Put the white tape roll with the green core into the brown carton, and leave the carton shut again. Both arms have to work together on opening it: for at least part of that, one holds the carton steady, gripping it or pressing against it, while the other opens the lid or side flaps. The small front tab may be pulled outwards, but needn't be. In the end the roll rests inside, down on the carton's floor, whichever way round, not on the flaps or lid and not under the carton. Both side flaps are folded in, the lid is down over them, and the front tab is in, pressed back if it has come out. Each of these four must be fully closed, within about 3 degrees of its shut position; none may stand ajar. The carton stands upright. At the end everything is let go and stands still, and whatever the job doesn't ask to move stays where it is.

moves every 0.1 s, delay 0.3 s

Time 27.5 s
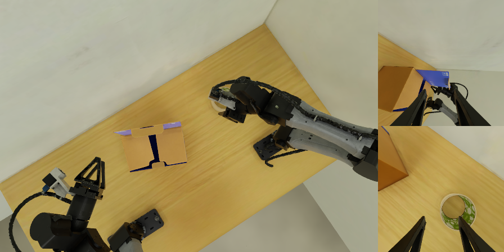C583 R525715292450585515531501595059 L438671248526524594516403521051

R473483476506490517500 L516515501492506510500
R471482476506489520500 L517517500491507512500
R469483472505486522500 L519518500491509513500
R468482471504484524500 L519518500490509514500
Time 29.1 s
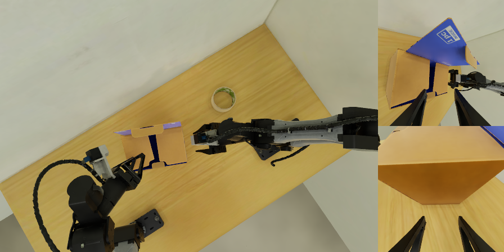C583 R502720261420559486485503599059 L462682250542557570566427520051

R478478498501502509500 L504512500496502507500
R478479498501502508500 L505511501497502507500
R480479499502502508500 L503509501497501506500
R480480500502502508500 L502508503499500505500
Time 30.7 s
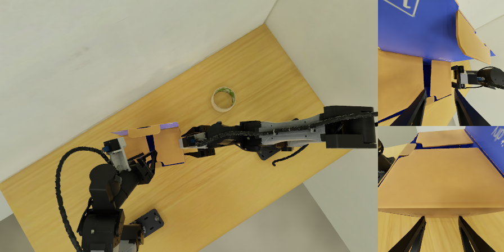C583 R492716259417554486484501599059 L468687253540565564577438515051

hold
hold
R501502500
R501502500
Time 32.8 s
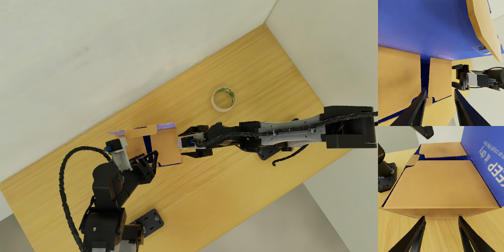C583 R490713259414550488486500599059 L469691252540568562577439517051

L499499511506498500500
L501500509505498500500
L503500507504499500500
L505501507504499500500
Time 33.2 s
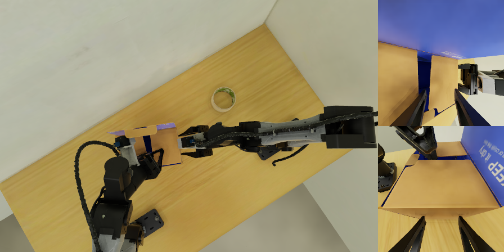C583 R490713259415550488486500599059 L472697254541569560577439517051

L505502507503498500500
L505502506
L504502504
L502502502
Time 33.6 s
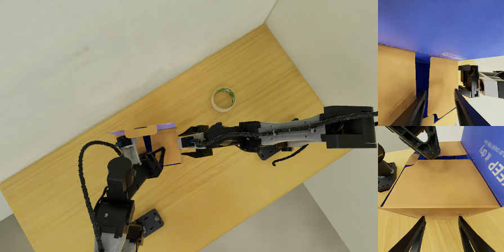C583 R490713259415551488486500599059 L473698255541568562578439516051

L501502501
L501498501
L502493501
R510499502 L505485500
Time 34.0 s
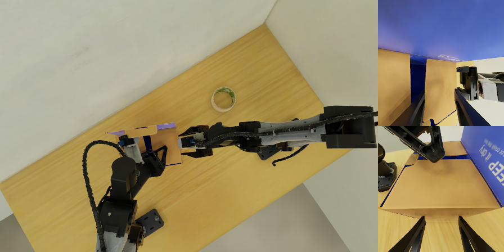C583 R490713259415551488486500599059 L474698256540567563578439515051

R520498503 L507477498
R530492512499501499478 L510471499
R534488521499503497478 L510468499
R534488526499504495488 L510470499502499500500
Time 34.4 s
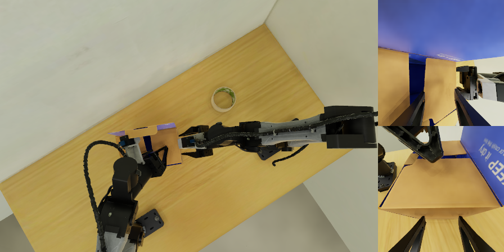C583 R491713259415551488486500599059 L476698256540568562578439516051

R529497524499507488500 L516469499
R524505521498509481500 L521468500
R520509523497512478500 L528471504501498501500
R519508529496516478500 L528476508501496501500
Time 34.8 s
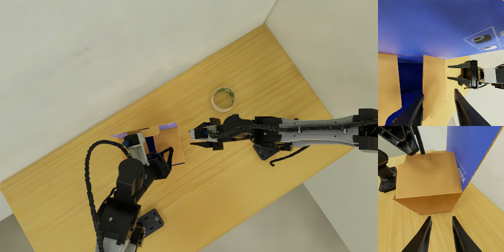C583 R499706266413548492491500600038 L480690255542567561578439515051

R524515535496518478500 L526486510501495501500
R528520538496519478500 L524490510501495501500
R532519540497518479500 L519492510502494500500
R533516540497517481500 L516491512504494499500
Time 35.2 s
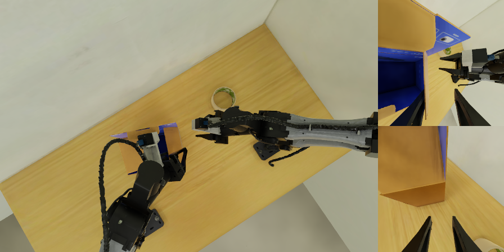C583 R504706272422562499502504600038 L491684254543568560579439512051

R527511532498513485500 L510490512505495498500
R528507530498510487500 L507488512505495498500
R529505530499509487500 L505488511505496498500
R531502533499509488500 L505488510505497498500
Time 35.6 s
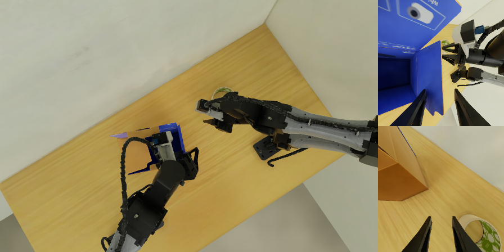C583 R512711285436576511524506597038 L499686254541570558580442514051

R531500531499508488500 L491483503505497499500
R532499529498506488500 L476479496504497499500
R533498528497506488500 L464475489504497500500
R524498517497502491500 L469479490503498500500
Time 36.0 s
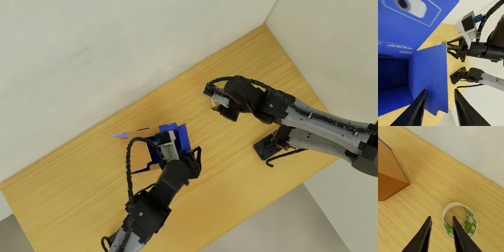C583 R520713296448584518538504592038 L500686255540570559580442515051

R520501511498500493500 L468487491500500503500
R517504508498499495500 L465495494497501505500
R518505512498500496500 L457494495496500506500
R514503510498500497500 L469489494499501504500
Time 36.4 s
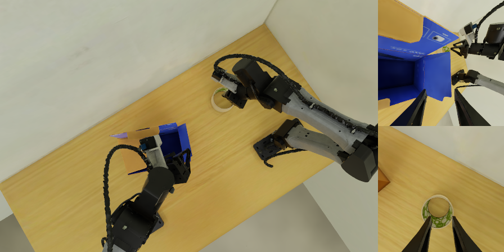C583 R529712306459588522547501588038 L492680253538568563578440517051

R509504506 L471486493500503503500
R505504503499497500500 L468487492500503502500
R505506504 L458487493499501502500
R503506502 L470487493500503502500
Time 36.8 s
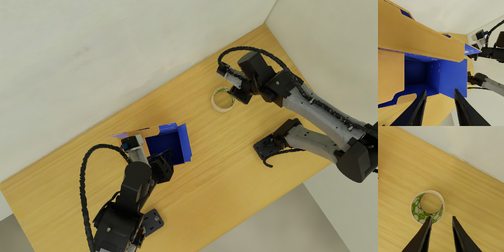C583 R534715310463591521550499587038 L479681253533573560580445523051

R502505500 L474487491501504501500
R501505498 L472488491502504500500
R501504498 L462487491502502499500
R501504498 L474486493503503499500
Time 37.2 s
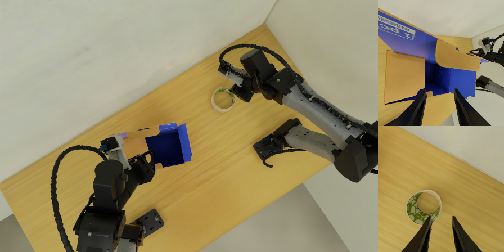C583 R535715311464591521549499587038 L467680252529575559580447528051

R502504497 L477485492504505499500
R502503497 L475487492505504498500
R501502498 L466487492505502497500
L476488494505503498500
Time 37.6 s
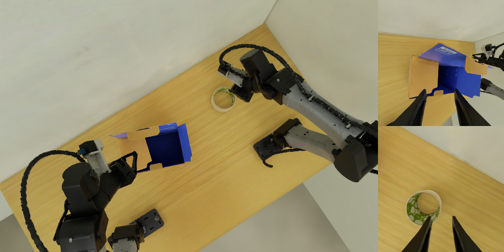C583 R535716311463591521548499588038 L455679250528575560579447531051

L484487495506505498500
L487487495507504499500
L485486496507503499500
L487487497507502499500
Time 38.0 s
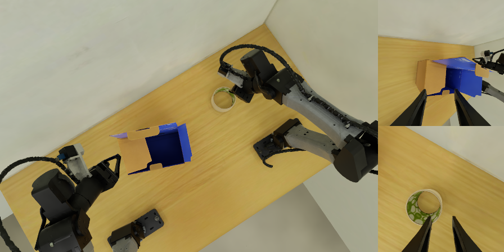C583 R536716311463591520547500588038 L444678248527574562576444533051

L491487499507503499500
L493488499506503499500
L494488499505502500500
L493489499505502500500
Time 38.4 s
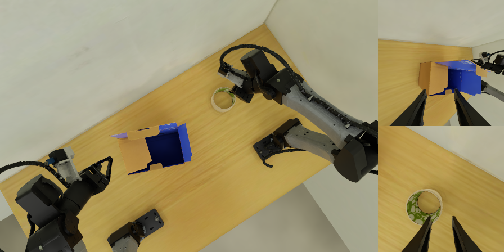C583 R536716311463591520547500588038 L439677247528571565575442532051

L493489499505501500500
L493489499505501500500
L496489500505502500500
L499489500504502500500
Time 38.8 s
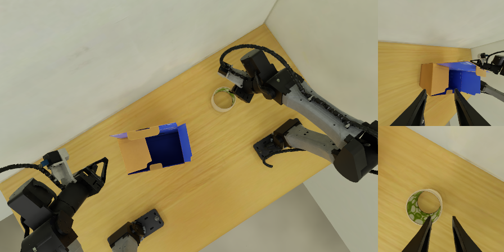C583 R536717311463591520547500588038 L436676246528570566574441531051

L500490501504502500500
L501490501504502500500
L500490501504501500500
L500491501503501500500
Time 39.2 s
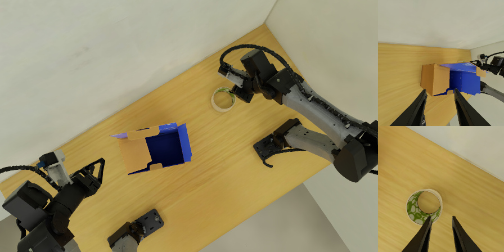C583 R536717311463591520547500588038 L434676246528569567574440531051

L500492501
L501495500
hold
hold
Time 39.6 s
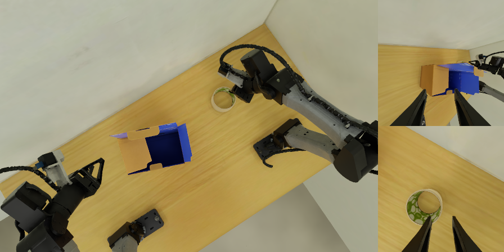C583 R536717311463591520547500588038 L434674246528567568574439529051

hold
hold
hold
R497512502497500495500
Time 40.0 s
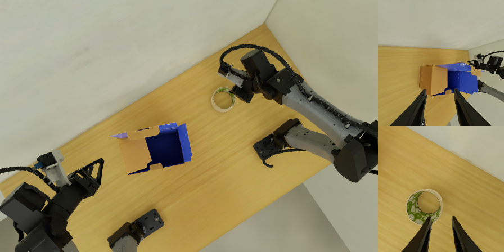C583 R536717311463591520547500588038 L434673246529567569574439528051

R494526505495500490500
R493532506495500490500
R491528508499500495500
R491514509503501500500
R492510507504501501500
R495506504502500500486
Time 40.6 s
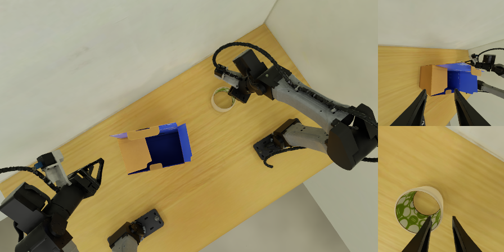C583 R536725311471595512547503588038 L434673246529567569574439528051

R496503502502500500486
R497502501501500499469
R498502500501500499475
R499502500500499499492
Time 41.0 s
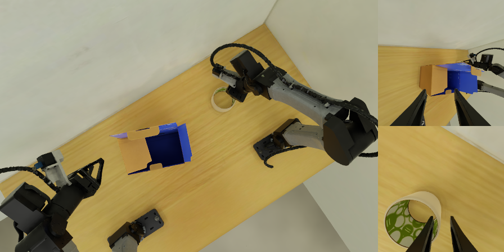C583 R534728313470594515548501588028 L434673246529567569574439528051

R498502499500499499493
R499502500500500499493
R499502499500500499493
R500478498
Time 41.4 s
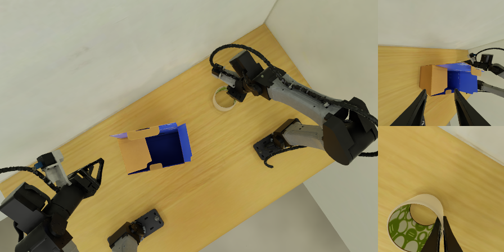C583 R534728313470594516548500588007 L434673246529567569574439528051

R501455496
R499434489500498500493
R497422481502497501493
R501426468501496500493
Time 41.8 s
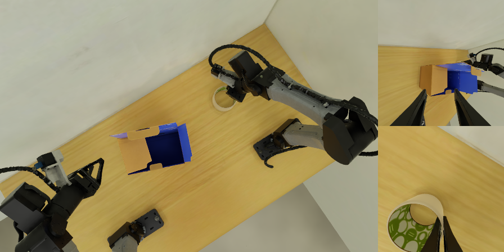C583 R534727313472595516548500588007 L434673246529567569574439528051

R506433461500497497493
R509437459499498496493
R509436461500499496493
R509435463501499497493
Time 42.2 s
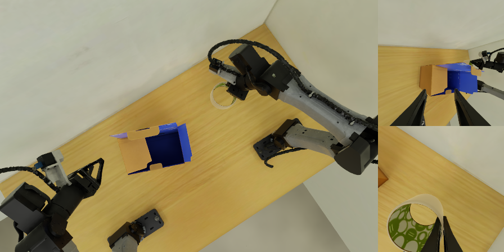C583 R529703309467592519543497590007 L434673246529567569574439528051

R510435464501500497493
R506438462502500499493
R501443461502500500493
R491453459503499503493
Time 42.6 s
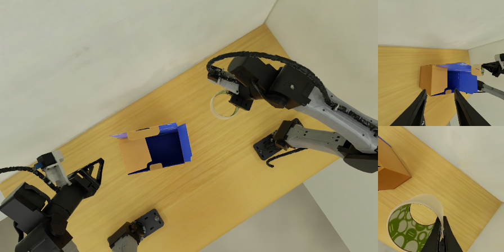C583 R526682297465592519537495593007 L434673246529567569574439528051

R484458459504500507493
R481467466504501508493
R480472474504503509493
R479474480504504509493
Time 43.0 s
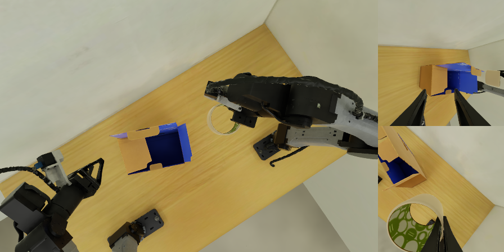C583 R521663282459589518528493596007 L434673246529567569574439528051

R485480488504504507493
R481485489504502505493
R477491488505501503493
R469493482505499503493
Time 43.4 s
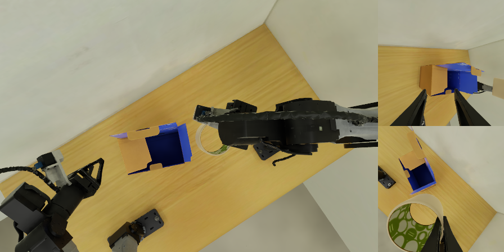C583 R513656270453586519524492597007 L434673246529567569574439528051

R476494487504500503493
R474495490505499502493
R471495489505499502493
R465497485506497501493
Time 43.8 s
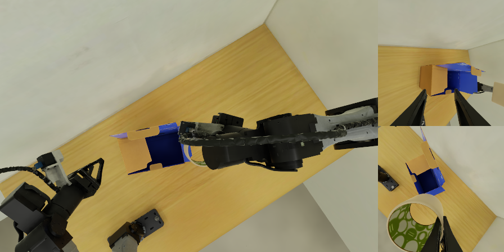C583 R505656263453586520521488597007 L434673246529567569574439528051

R474500489505497501493
R475505492506496499493
R474506494508495498493
R467508491509493498493
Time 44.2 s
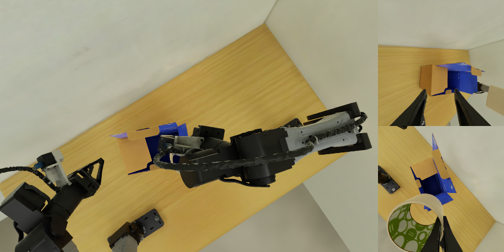C583 R495658258454586522517484597007 L434673246529567569574439528051

R474508494508494497493
R479508500510491495493
R483503506512489495493
R487500508511490496493
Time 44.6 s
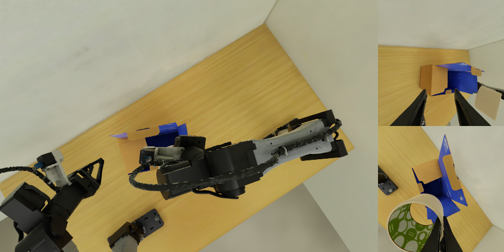C583 R486664254458588524511478597007 L434673246529567569574439528051

R492504511511491495493
R496505513510492495493
R497504514509493496493
R498503512507495497493
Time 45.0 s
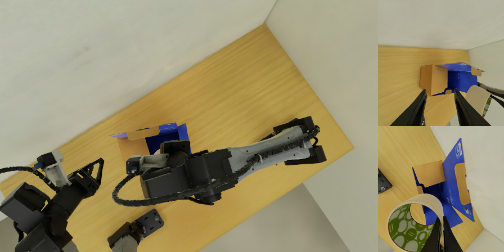C583 R480668253461588527500471596007 L434673246529567569574439528051

R497505511506497499493
R495505509504499500493
R494505508503500501493
R493502508502500502493
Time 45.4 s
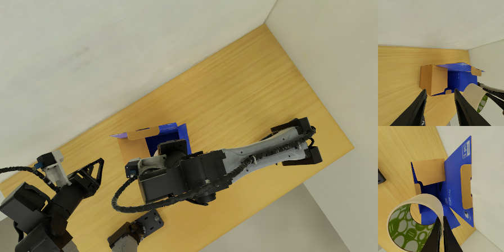C583 R480670253463588529491466593007 L434673246529567569574439528051

R494503508502501502493
R495500508502501502493
R496497508502501503493
R497495508502501503493
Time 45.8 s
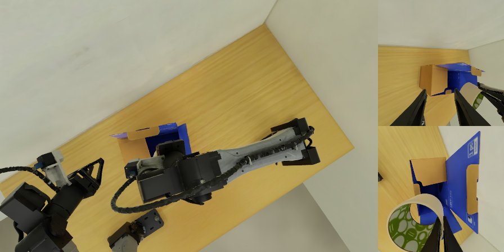C583 R479674253464589530489464593007 L434673246529567569574439528051

R498495508502501502493
R499494509502501502493
R499493509502501502493
R499493508502501502493
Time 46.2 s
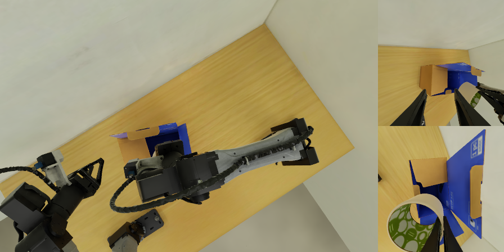C583 R478675253464588530489464593007 L434673246529567569574439528051

R500494505
R500494502
R500495501
R500495500
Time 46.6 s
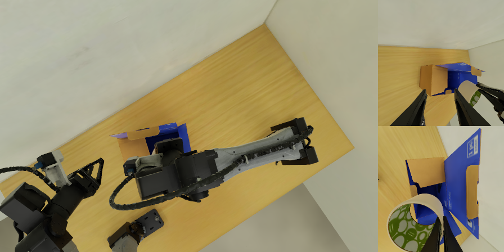C583 R478675255464588532490463592007 L434673246529567569574439528051

R500495500
R500496500
R501497500
R501498500
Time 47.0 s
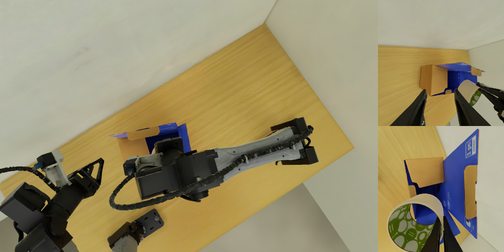C583 R477675255464587532490462592007 L434673246529567569574439528051

R501498500
R501498500
hold
hold
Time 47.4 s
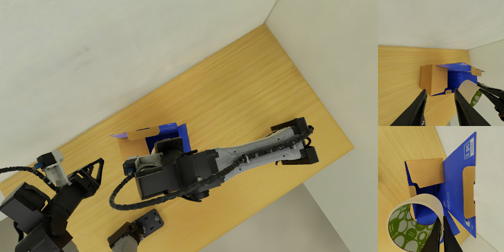C583 R477674255463587532491462592007 L434673246529567569574439528051

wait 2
R500512505498501503493
R500524510496503505493
R499537514496503505493
R491540512496502505493
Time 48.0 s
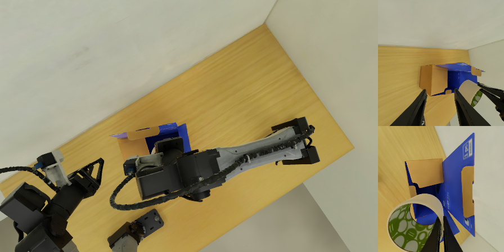C583 R478674256463587532491462592007 L434673246529567569574439528051

R485536505496500504493
R485532502497498503493
R488527500497498502493
R491527501497498501493
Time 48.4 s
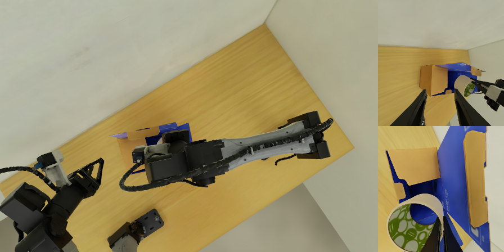C583 R480683262462587533496463593007 L434673246529567569574439528051

R494528502498498500493
R495527502498498500493
R495526502498498501493
R494525501497498501493
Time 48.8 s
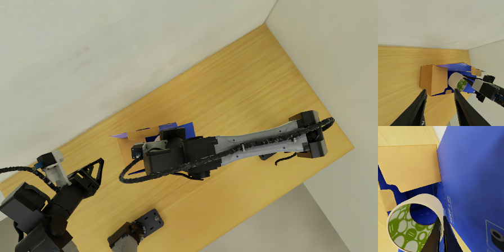C583 R477691264461586532497463593007 L434673246529567569574439528051

R494525499497498500493
R493525496496498499493
R493528493496498498493
R494533493496498497493
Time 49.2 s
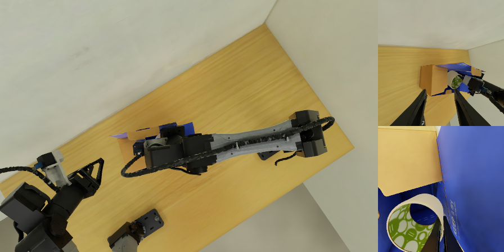C583 R477698266461586532496463593007 L434673246529567569574439528051

R495539493497499495493
R495543493497499495493
R492542493497499496493
R491541494497499498493
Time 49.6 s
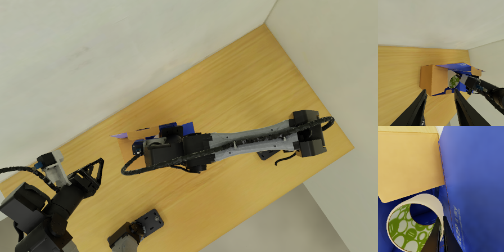C583 R475700266459586531497465594007 L434673246529567569574439528051

R489538494497499500493
R489539494497499501493
R490536494497499500493
R490533495497499500493
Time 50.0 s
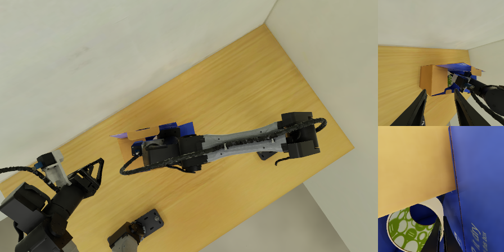C583 R473708265459586530496466594007 L434673246529567569574439528051

R492529495497499500493
R495527496497499499493
R498525496497499498493
R500523496498499497493
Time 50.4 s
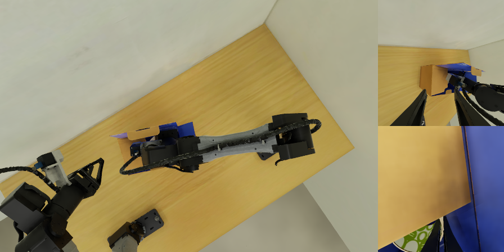C583 R470713264456585529497466594007 L434673246529567569574439528051

R502523496498499496514
R503523497498499495513
R503523497498499495511
R504523497499499495500
